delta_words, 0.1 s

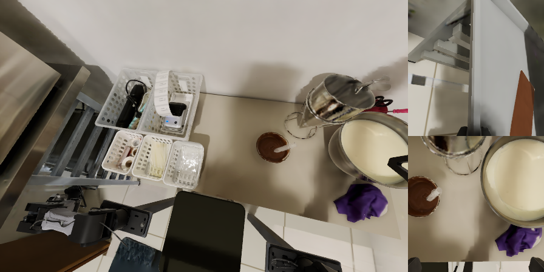R 349 262 25, 9 90 43, 98 0 -22, 92. L -926 868 4, -59 51 63, 12 -71 69, 12. Camera 566, -9 94 34, 100 10 0

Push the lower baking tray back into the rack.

R right 0 L right 1 up 4 away 13 tipnear 1 cw 2 tipleft 1 close 12
